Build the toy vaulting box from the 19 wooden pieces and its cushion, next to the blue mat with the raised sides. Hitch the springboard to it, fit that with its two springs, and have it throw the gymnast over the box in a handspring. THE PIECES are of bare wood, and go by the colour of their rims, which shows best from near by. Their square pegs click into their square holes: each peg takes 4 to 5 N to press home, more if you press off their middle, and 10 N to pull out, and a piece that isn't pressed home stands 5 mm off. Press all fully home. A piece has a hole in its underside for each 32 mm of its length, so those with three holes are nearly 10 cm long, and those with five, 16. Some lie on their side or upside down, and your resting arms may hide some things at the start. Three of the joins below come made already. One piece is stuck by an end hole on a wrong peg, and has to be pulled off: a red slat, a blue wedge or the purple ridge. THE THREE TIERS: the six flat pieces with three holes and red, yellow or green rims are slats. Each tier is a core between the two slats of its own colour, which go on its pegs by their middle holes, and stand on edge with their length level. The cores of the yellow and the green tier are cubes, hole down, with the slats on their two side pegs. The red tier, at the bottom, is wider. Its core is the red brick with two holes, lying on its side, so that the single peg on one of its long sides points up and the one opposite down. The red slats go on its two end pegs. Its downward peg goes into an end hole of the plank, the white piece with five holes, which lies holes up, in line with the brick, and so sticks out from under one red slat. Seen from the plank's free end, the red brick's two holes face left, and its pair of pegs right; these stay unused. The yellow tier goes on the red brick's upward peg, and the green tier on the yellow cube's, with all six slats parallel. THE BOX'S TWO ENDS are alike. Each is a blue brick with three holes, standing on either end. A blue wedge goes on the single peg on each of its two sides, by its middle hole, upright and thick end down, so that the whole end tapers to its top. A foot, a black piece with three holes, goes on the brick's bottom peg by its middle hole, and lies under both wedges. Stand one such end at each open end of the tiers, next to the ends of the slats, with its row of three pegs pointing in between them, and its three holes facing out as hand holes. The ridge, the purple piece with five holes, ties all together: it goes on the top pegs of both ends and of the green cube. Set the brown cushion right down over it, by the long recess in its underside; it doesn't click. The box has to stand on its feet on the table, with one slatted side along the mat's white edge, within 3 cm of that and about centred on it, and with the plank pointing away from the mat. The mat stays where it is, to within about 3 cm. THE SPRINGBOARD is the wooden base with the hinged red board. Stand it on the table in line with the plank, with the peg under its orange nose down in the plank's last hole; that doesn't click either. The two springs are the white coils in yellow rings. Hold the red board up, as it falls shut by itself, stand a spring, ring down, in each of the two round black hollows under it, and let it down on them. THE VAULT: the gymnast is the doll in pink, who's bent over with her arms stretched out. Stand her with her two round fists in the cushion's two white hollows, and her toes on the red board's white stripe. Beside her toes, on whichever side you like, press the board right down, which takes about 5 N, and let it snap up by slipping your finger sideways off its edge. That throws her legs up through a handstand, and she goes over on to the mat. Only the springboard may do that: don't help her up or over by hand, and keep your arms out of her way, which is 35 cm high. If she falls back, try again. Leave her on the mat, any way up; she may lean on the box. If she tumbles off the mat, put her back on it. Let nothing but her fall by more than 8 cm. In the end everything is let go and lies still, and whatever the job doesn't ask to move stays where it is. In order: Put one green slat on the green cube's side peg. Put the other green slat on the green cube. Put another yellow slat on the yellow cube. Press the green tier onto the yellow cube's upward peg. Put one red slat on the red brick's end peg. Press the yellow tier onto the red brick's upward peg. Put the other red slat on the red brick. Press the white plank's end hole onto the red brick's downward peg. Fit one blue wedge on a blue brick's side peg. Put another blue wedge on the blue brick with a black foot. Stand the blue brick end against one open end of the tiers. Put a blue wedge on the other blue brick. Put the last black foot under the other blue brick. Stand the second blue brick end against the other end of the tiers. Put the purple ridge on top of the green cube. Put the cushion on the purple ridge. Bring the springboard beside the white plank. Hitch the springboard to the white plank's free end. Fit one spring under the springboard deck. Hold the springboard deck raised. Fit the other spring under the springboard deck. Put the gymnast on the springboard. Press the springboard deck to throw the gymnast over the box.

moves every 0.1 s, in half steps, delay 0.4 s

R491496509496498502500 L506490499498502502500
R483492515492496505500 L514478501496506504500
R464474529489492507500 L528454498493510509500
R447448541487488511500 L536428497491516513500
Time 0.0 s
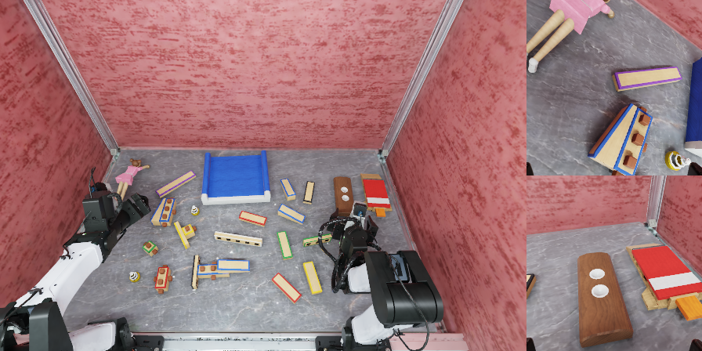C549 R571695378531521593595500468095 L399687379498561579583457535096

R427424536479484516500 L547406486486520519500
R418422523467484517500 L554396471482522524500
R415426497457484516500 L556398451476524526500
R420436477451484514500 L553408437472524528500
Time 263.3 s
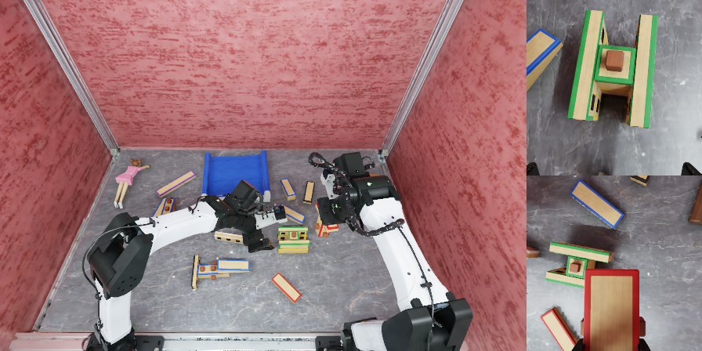C549 R543668357488593533599508515031 L506701363562578506510500401088

L518516496495514486500
L514514495493512489500
L510510495493510491500
L507510491493510493500
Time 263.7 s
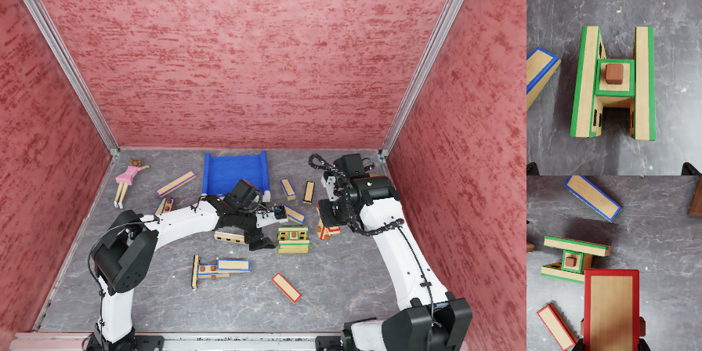C549 R543669356488594532599507516031 L508701364566575504504501400088

L505512490492510495500
L505512490492508495500
L505512488492508495500
L505512490492508495500
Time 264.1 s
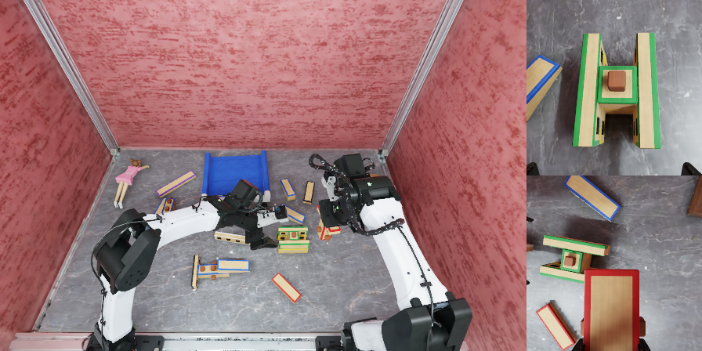C549 R543669356488594532599507516031 L509702365568573504503502400088

L505512488490508495500
L505514488490508495500
L505514488490508495500
L505514488490508495500
L505514488490508495500
L505514488490508495500
L503512490492508495500
L503506492494506497500
L502500496
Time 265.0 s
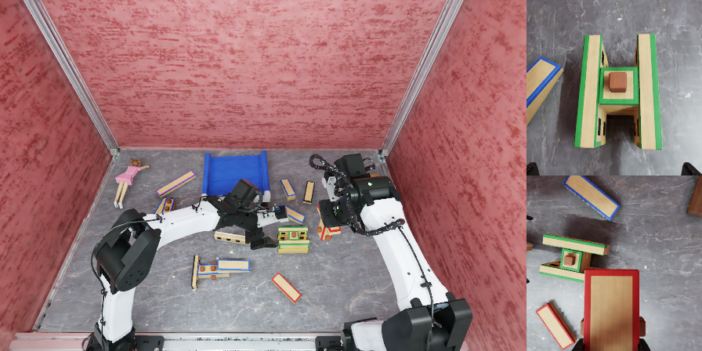C549 R543669356488594532599507516031 L509702365568573503502502400088

L504496496
L502498496
hold
hold
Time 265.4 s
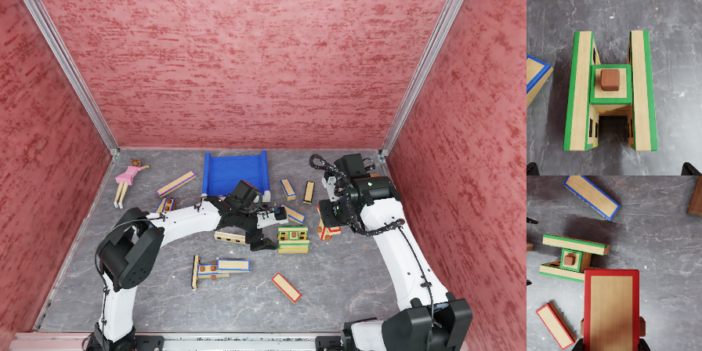C549 R543669356488594532599507516031 L509704364569572499500499400088

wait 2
L506504499
L510512501
L512516503500498500500
L516516505
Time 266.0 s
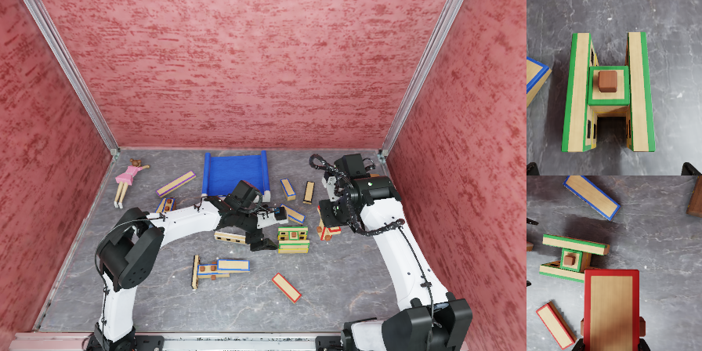C549 R543669356488594532599507516031 L510703364570572499500498400088

L522514504
L524518504
L528520504
L528516504
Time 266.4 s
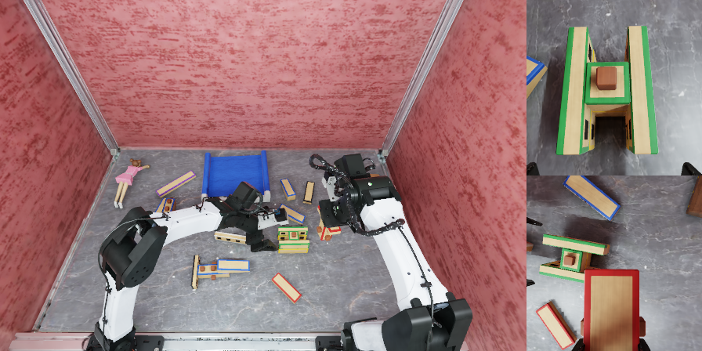C549 R543669356488594532599507516031 L510706364569572498500497400088

L527510508
L523502510504496498500
L523500512506496497500
L523500510506496497500
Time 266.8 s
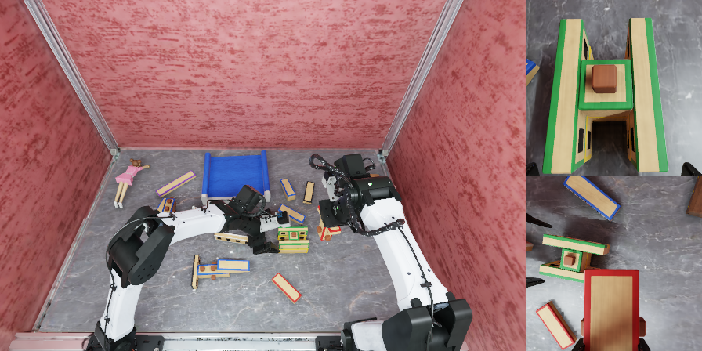C549 R543669356488594532599507516031 L512711364569572497499496400088

L523502508504496498500
L521502508504494500500
L519500510504494500500
L515496511504494500500
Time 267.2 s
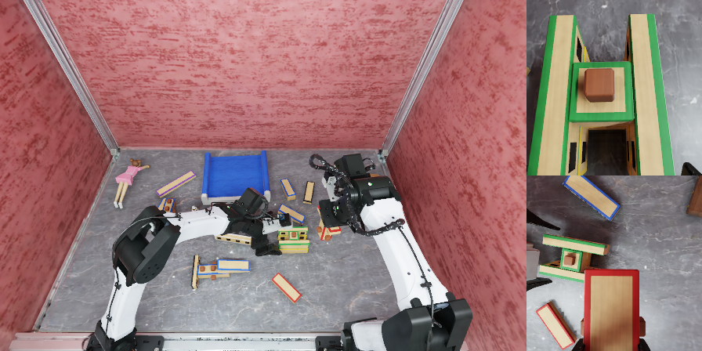C549 R543669356488594532599507516031 L514713364570572497499497400088

L513492513504494500500
L511492511504494500500
L511492511504494502500
L509494511504496502500
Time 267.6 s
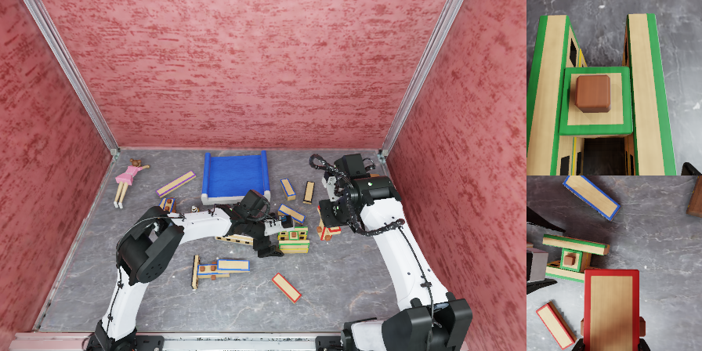C549 R543669356488594532599507516031 L515714363570571496498496400088

L509494509504496502500
L507496507504496502500
L507498507504496502500
L507498507504496502500
L507498507502496502500
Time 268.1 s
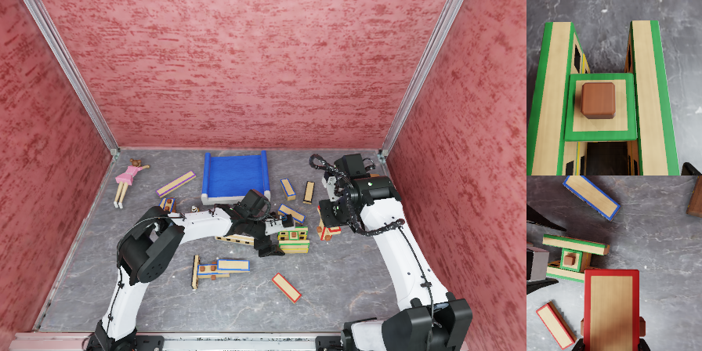C549 R543669356488594532599507516031 L516714364571571497499497400088

L507498507504496502500
L507498507504496502500
L507498507504496502500
L507496507504496502500
L507498507504496502500
L507496507
L507496507
L507496507
L507496507
L506496505
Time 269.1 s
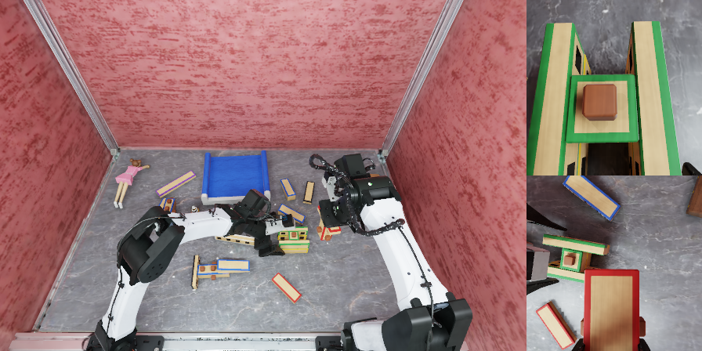C549 R543669356488594532599507516031 L516714364570571497499497400088

L504496506
L502498504
L500498504
L500498504
L502498504
L502498504500498500460
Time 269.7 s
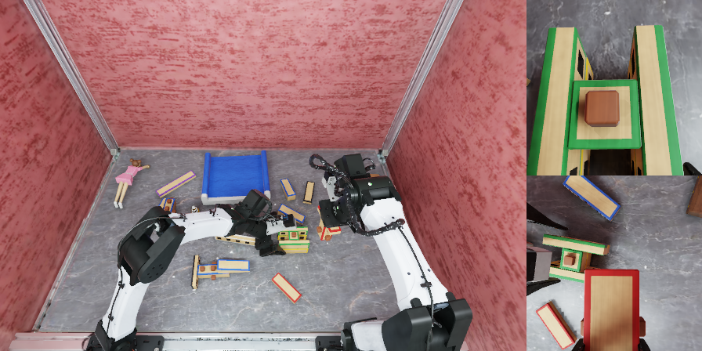C549 R543669356488594532599507516031 L517714364570571498499498400088

L502498502500498500460
L500498502500498500460
L500498502500498500460
L500498502500498500460
L500498502500498500460
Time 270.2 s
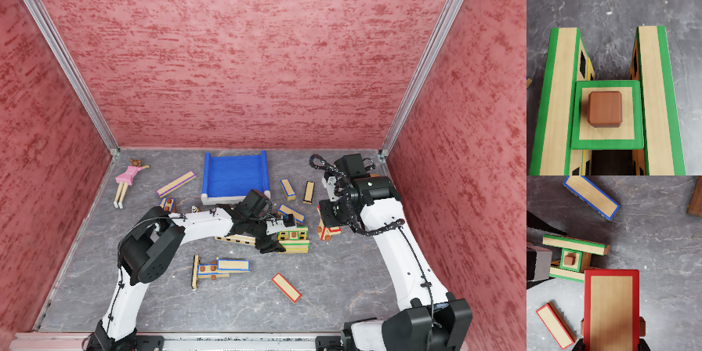C549 R543669356488594532599507516031 L517714365570571499500498400062

hold
hold
hold
hold
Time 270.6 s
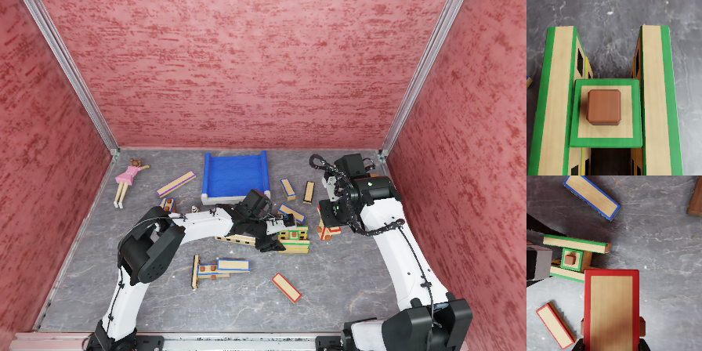C549 R543669356488594532599507516031 L517714365570571499500498400062

L500486502
L500472502
L494444504
L489418507502502500490
L465406515506504497490
L444398521512508495490
L426398528516510495490
L416412525515512493490
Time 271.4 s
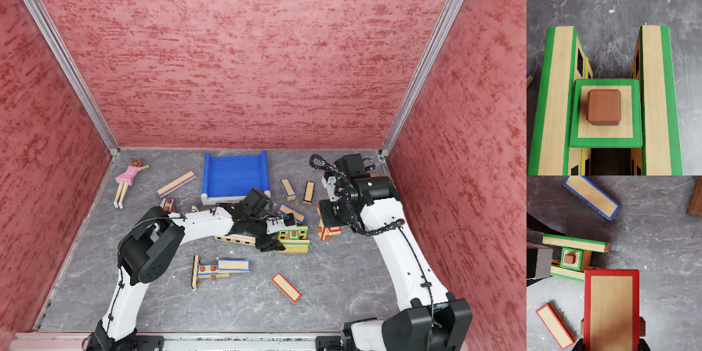C549 R543669356488594532599507516031 L516713365568573498501496400062

L415430513515518493490
L414446501513520493490
L441458487507520493490
R496504500498498502490 L438464483507520491490
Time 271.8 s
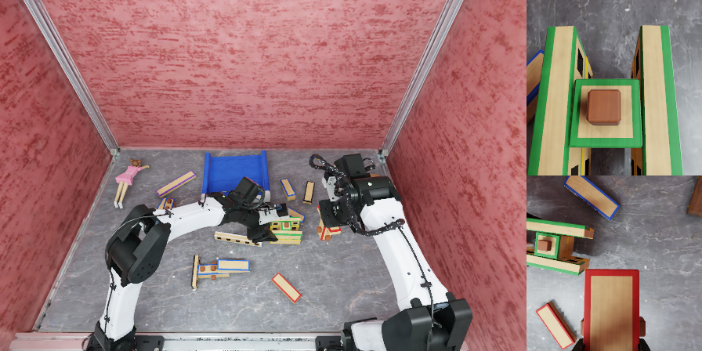C549 R543669356488594532599507516031 L507703371567574503502502400062

R492506501496496502490 L434464482509522491490
R490508501496492504490 L420462479511522489490
R484512501495488506490 L410456484515520489490
R480518504493482509490 L410454478519522486490
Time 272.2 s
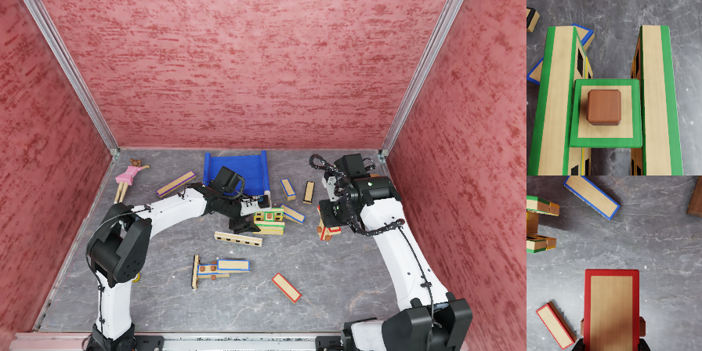C549 R543669356488594532599507516031 L495701376566575504499507400062

R476522504489480511490 L415456471521524486490
R480522506491484509490 L449460468515522487490
R470526507489478515490 L454458456521526486490
R458528508488472519490 L451454444527530488490
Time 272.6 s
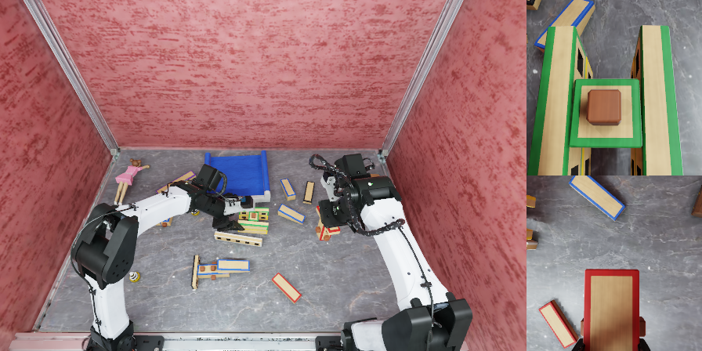C549 R542669356485594531598509519031 L480700377566575506495512401062

R458528508488472519490 L455454440525528488490
R447530509488466525490 L467444439533528487490
R437526509493462531490 L484442431539532489490
R423524513493458537490 L503444415541536490490
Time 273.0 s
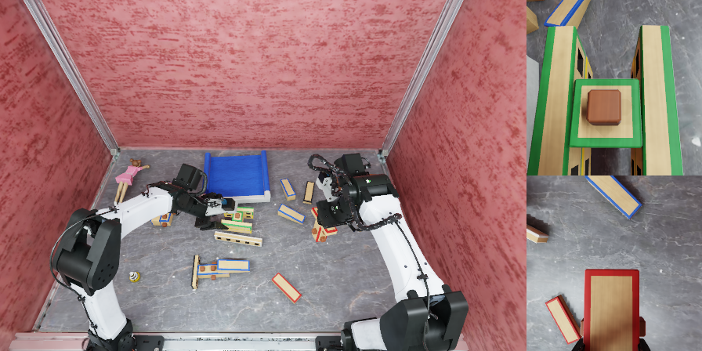C549 R539671356477594525595516527031 L470698374567574508488521403062

R413524511493456541490 L517440416545536492490
R404522508494456545490 L535438417549534492490
R398518507496456547490 L541442418550532494490
R418510503497468536490 L527458445536522495490
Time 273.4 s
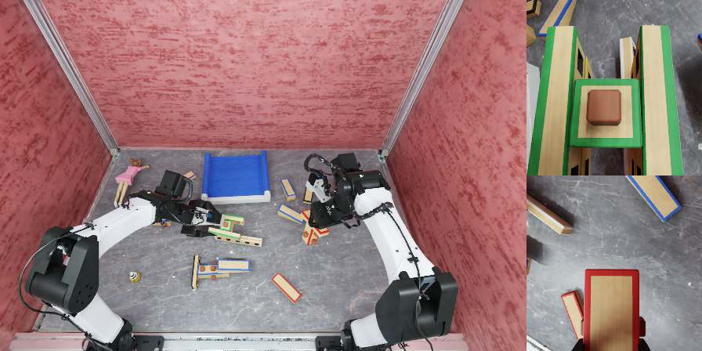C549 R533675357463592516587528540031 L464692366569572513478537410062

R415508497495468537490 L524460452536518493490
R409506494495468539490 L524462450538516493490
R421508493493472535490 L520470452532512493490
R419508491493474535490 L524462452533514489490
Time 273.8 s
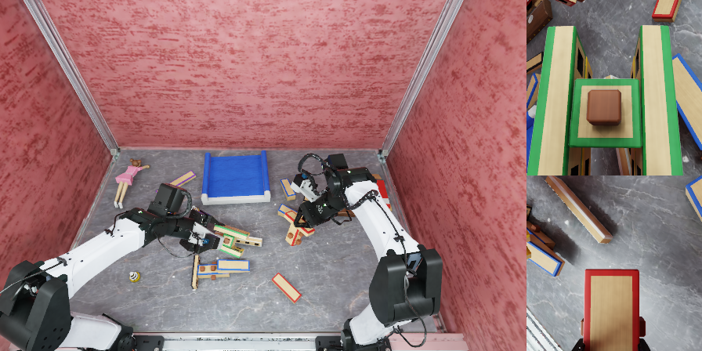C549 R522679358446584505572543554031 L470684352573566516464557426062

R423504489493476533490 L521464464533510489490
R421504487493476533490 L517470466531510489490
R433504486492478527490 L516470473527508490490
R445504487492482525490 L513474485525506488490
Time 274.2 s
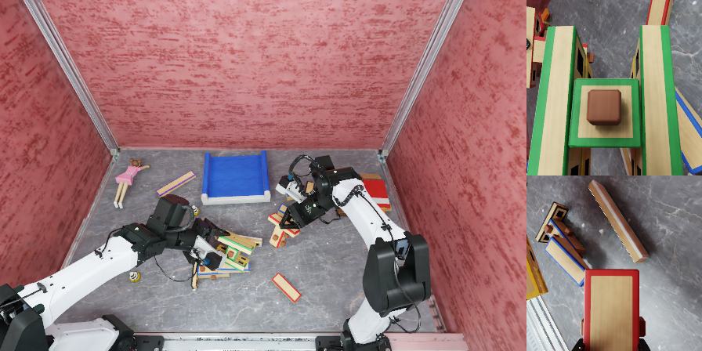C549 R513680358436576497559553561031 L474680345576562519461567437062

R453502488492486523490 L511480491523506488490
R455502488492486521490 L511484493519506490490
R459504485492488519490 L512482495519506490490
R463506485489488517490 L512480495517506489490
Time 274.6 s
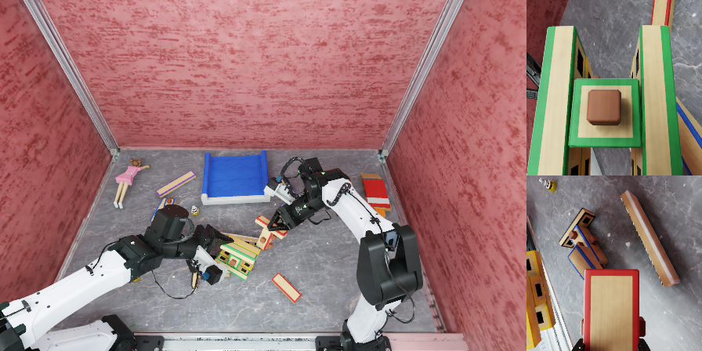C549 R505681357429570490548559565031 L476678340578558523460575447062

R471504488491490513490 L508480495515504491490
R473506486489490513490 L508484499513504491490
R471506486491490513490 L508488503513504491490
R469502487491490513490 L509492507513504491490
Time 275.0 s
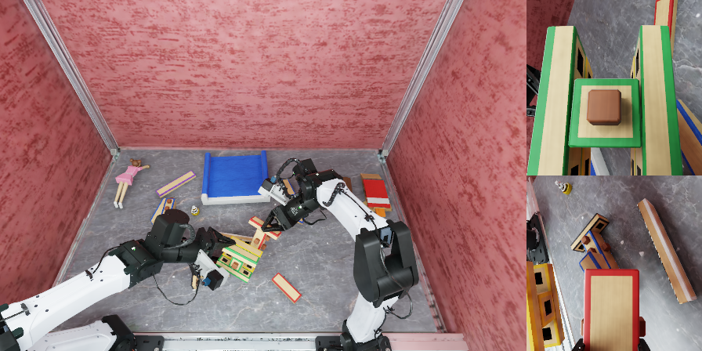C549 R500680356425565487542561567031 L478678339580556524460578452062

R473502488491492513490 L506494503509502493490
R479502490491494511490 L506492503507502493490
R483502491491494509490 L504490500507502493490
R483504491491494509490 L504490500507502493490
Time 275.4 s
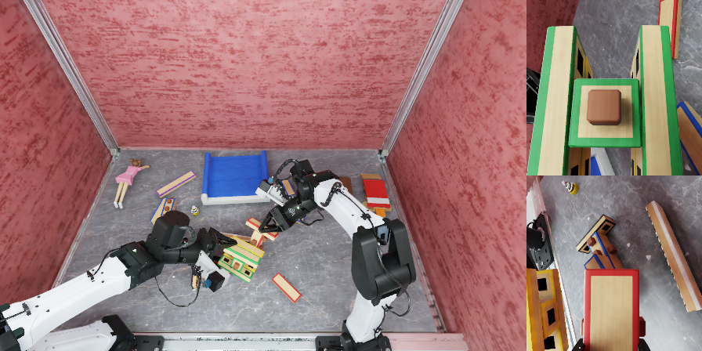C549 R499681355424563484539563568031 L479678339581554525461580454062

R483504491491494509490 L504492498506502496490
R485502491493496509490 L502492498506502496490
R485502491493496507490 L502492498506504496490
R485502491493496507490 L502492498506504496490
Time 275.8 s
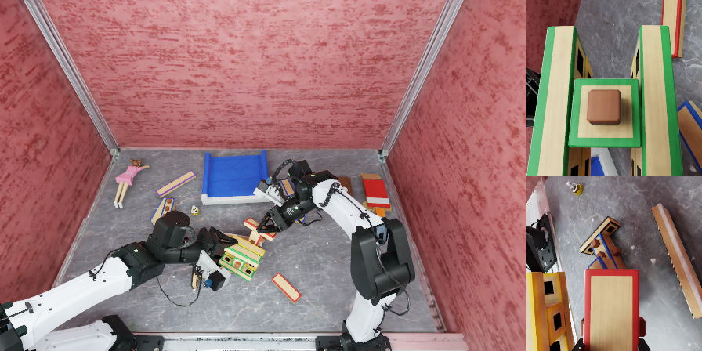C549 R498681355424563483537563568031 L479678340581553526462581455062

R485502489491496507490 L502492498506502496490
R485502489491496507490 L504492496503504494490
R485502489491496507490 L502492498503502494490
R485502489491496507490 L502492498503502494490
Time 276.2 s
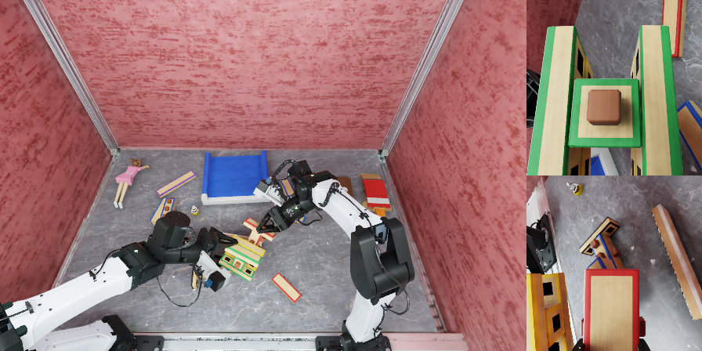C549 R498681356424562484537563568031 L479678340581553526461581456062

R485502489491496507490 L502492496503502494490
R487502491493496507490 L502492496504502496490
R492502495494498504490 L502492498504502496490
L502492498503502494490
L502492498503502494490
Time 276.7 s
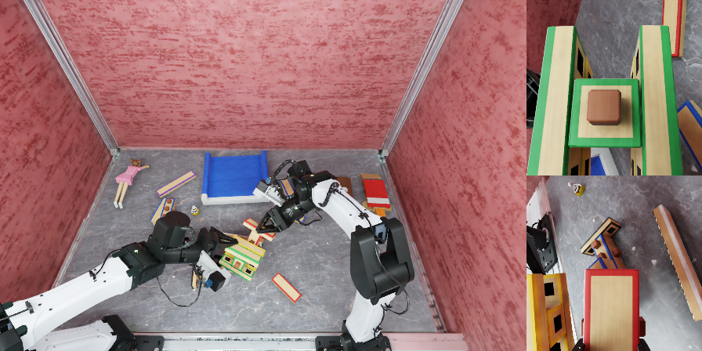C549 R497681355423561482536564568031 L479678340581553526462581456062

L502492498504502496490
L502492496504502496490
L502492496504502496490
L502492498504502496490
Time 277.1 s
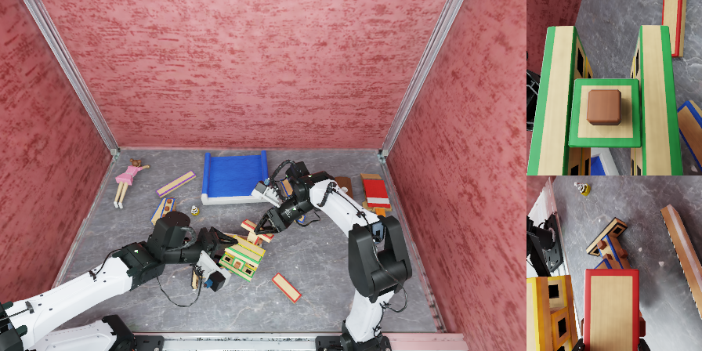C549 R496681354422560481534566567031 L479678340581553526462581456062

L502492498504502496490
L502492496504502496490
L502492496504502496490
L502492498504502496490
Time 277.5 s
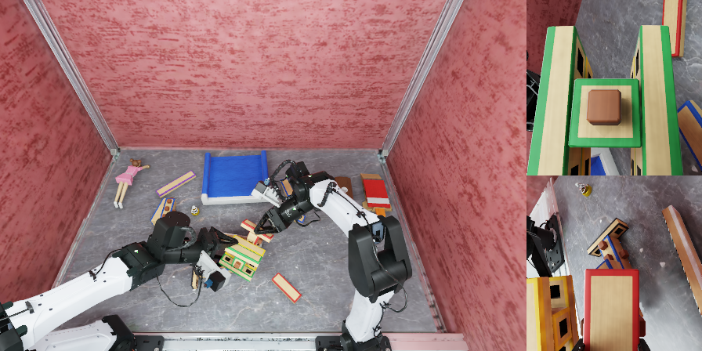C549 R496681354422559480534567566031 L479678340581553526462581456062

L504496500503502494490
L504498504503502494490
L507500509503502494490
L507502511503502494490
L507498507505504494490
L504492506505504494490
L504490504507504493490
L504488502505504494490
L502488502505504492490
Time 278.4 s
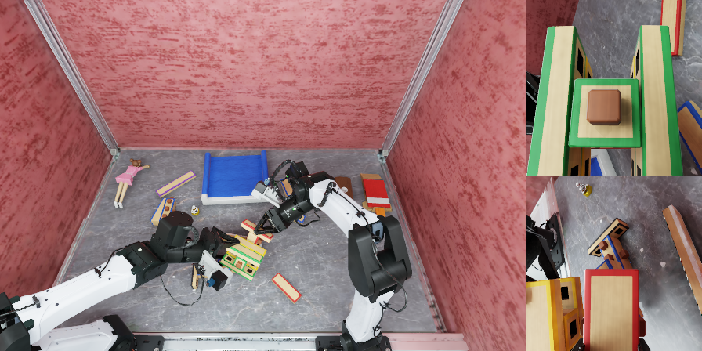C549 R496681354422559480534567566031 L480681341580553526461580455062

L502488500505504492490
L502486500505504492490
L502488498505504494490
L502490496503504494490
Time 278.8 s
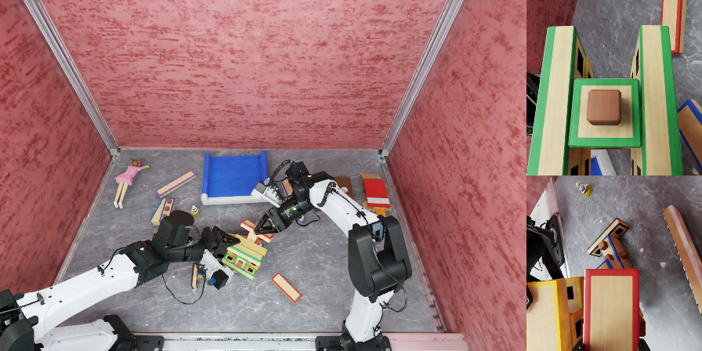C549 R496681354422559480534567566031 L481681342580553526461581455062

L502490496503504494490
L502490496503504494490
L502490496503504494490
L502490496503504494490
